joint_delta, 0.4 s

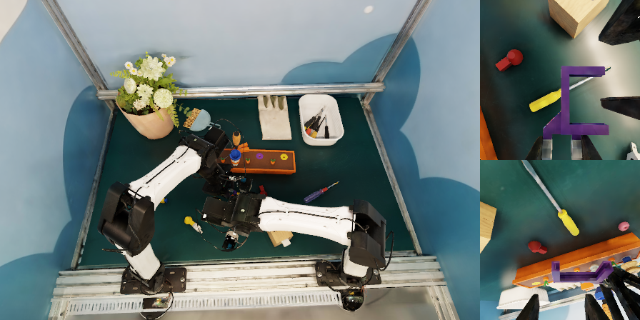R joints 73 104 86 -64 30 -83, 190 17 149, 51 -6 -86, 40 90 18, 41. L joints -31 102 80 -63 27 80, 249 62 130, -18 -42 -89, -92 39 0, 30. Camera -88 44 935, 49 -2 -87, -3 -100 1

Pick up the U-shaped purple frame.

R486514462547498481499 L500500500500500500470
